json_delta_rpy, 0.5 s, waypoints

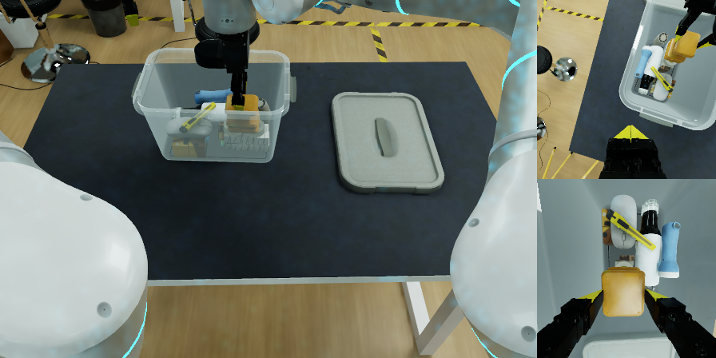R 844 80 139, 0 0 -100, 100 -5 0, 59. L 954 314 268, 1 0 -100, -97 -25 -1, 0. Camera 53 44 795, 65 -2 -76, -2 -100 1

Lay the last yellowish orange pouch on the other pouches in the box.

{"right": {"position": {"x": 0.5, "y": 0.2, "z": -10.6}, "rotation": {"roll": 0.1, "pitch": 0.1, "yaw": 0.0}, "grip": 0.22}, "left": {"position": {"x": -0.1, "y": 0.2, "z": 0.0}}}
